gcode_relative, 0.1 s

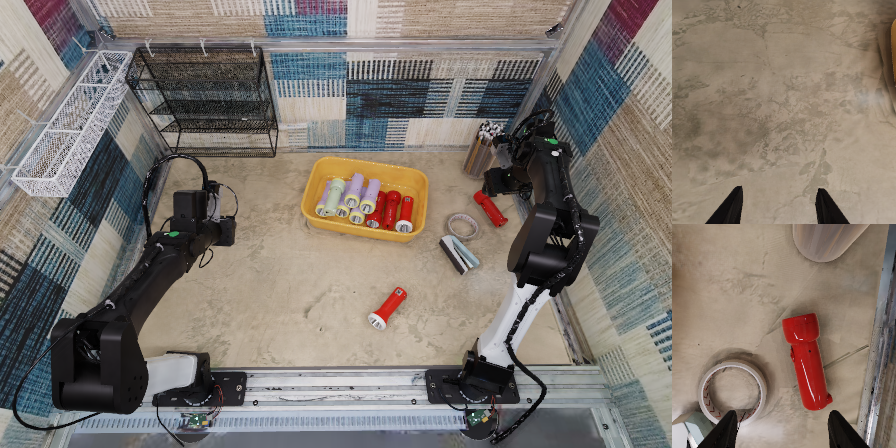R 465 -432 139, 41 3 -91, 12 -99 2, 56. L 356 277 140, 70 -6 -71, -9 -100 0, 47. Camera -158 -4 892, 56 0 -83, -1 -100 -1

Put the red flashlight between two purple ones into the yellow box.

T1 G91 G1 X0.5 Y-10.4 Z-17.1 A0.2 B0.4 C0.8 S56.7
T2 G91 G1 X0.0 Y0.0 Z0.0 A0.0 B0.0 C0.0 S46.1
